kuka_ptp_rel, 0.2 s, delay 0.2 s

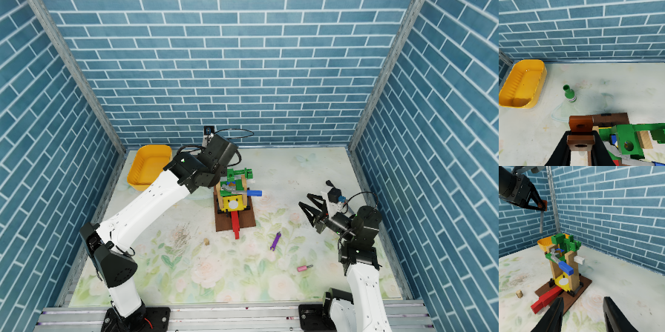R joints -15 46 24 15 -60 -5, 275 -229 257, 71 70 -6, 70 -71 -2, 40. L joints -44 105 114 -61 -41 -32, 394 73 321, 80 13 -59, 9 -99 -10, 20. Camera -126 -45 914, 64 -1 -77, -2 -100 0

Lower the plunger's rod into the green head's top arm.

R: GRIP(40.1)
L: PTP_REL {A1 -2.43, A2 0.38, A3 -1.57, A4 4.04, A5 -2.23, A6 -0.01}
L: GRIP(0.0)
